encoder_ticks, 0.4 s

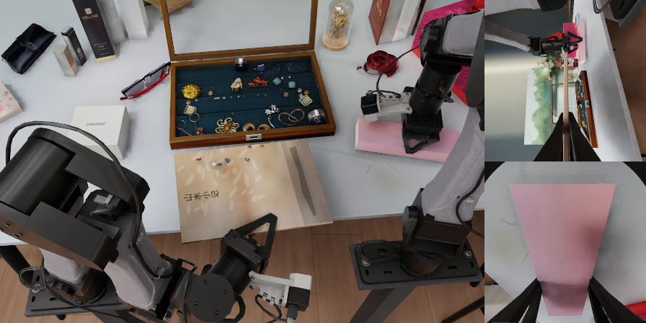R joints -15 96 55 -50 0 -91, 260 -345 35, -2 1 -100, 97 -25 -2, 65. L joints -115 103 16 75 -75 81, 42 -30 123, 77 -64 -4, 0 7 -100, 7. Camera -254 19 719, 57 -2 -82, -7 -100 -3
1878,3136,2677,1478,2051,1016,65,744,3218,2226,2899,1196,2965,7

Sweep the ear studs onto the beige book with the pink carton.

1876,3134,2647,1510,2057,1009,88,1004,3070,2196,2949,1520,3047,0
